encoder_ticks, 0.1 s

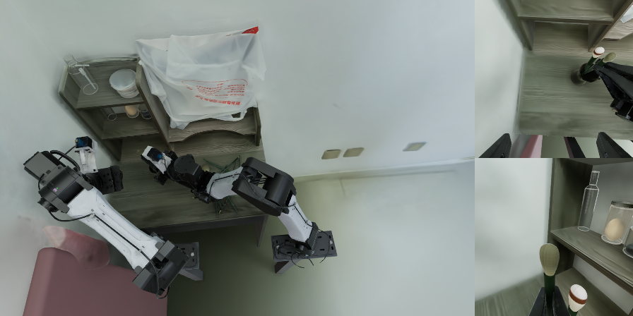R joints 60 117 62 54 1 -5, 286 266 183, 51 86 -2, 86 -51 7, 7. L joints 49 60 78 -81 23 38, 186 341 274, 56 5 -83, 9 -100 0, 77. Camera -152 -14 965, 47 -2 -88, -8 -100 -2
2734,3380,2751,2667,2058,1997,7,2602,2736,2933,1122,2312,2483,77

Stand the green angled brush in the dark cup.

2737,3409,2732,2704,2061,1977,1,2602,2736,2933,1122,2312,2483,78
